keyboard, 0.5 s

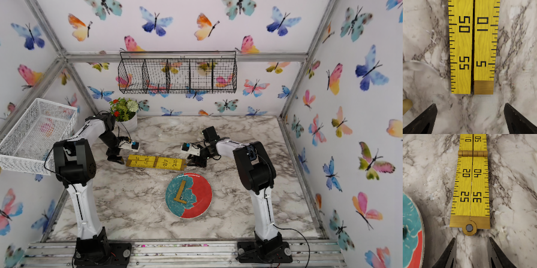R -60 845 514, -73 68 3, 6 2 100, 37. L -387 835 543, 21 98 -1, -6 1 -100, 87. Camera 884, 0 77 63, 100 0 0

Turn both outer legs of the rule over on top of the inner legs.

R> r2 w1 L> a1 f16 x1
